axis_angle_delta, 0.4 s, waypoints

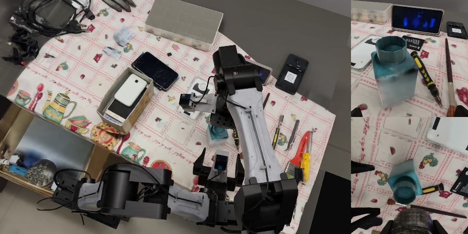R 327 -38 159, 2 2 -100, 98 19 2, 39. L 257 -74 57, 95 17 -27, 19 -98 5, 93. Camera 1 -38 1026, 31 13 -94, 38 -92 0

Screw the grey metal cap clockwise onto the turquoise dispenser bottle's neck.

right position: -0.4 -0.3 -0.5; rotation: -0.07 0.07 0.99 22.1; gripper: 3.5
left position: 0.1 1.3 -1.1; rotation: 0.45 -0.10 0.89 8.0; gripper: 9.4
